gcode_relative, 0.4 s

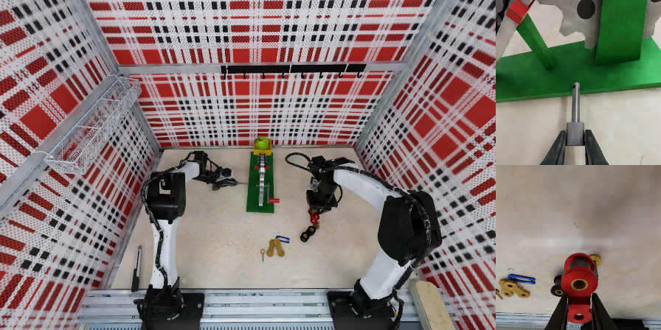R 298 -212 94, -12 5 -99, -4 -100 -4, 21. L 474 128 47, 6 -87 -48, -97 7 -25, 18. Camera -50 52 806, 64 0 -77, -1 -100 -1

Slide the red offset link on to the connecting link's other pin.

T1 G91 G1 X-12.5 Y-10.6 Z0.5 A-0.2 B-1.5 C16.4 S6.5
T2 G91 G1 X0.0 Y0.0 Z0.0 A0.0 B0.0 C0.0 S2.6
